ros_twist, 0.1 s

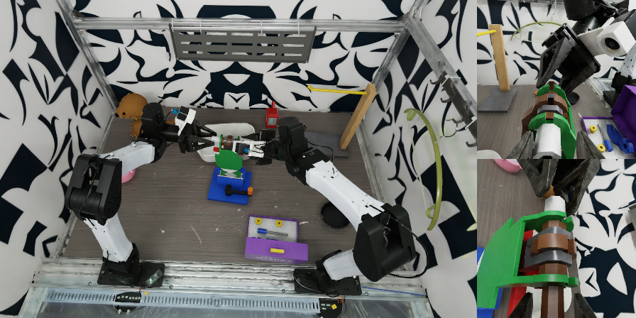R 347 -37 261, 50 76 -42, 71 -8 70, 34. L 354 66 271, -13 -99 0, -99 13 1, 38. Camera -169 -36 925, 56 2 -82, 4 -100 0

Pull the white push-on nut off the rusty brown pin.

right_twist: {linear: {x: 0.000, y: 0.000, z: 0.000}, angular: {x: 0.00, y: 0.00, z: 0.00}}
right_gripper: {position: 0.034}
left_twist: {linear: {x: -0.001, y: 0.000, z: -0.005}, angular: {x: 0.00, y: 0.00, z: 0.00}}
left_gripper: {position: 0.038}
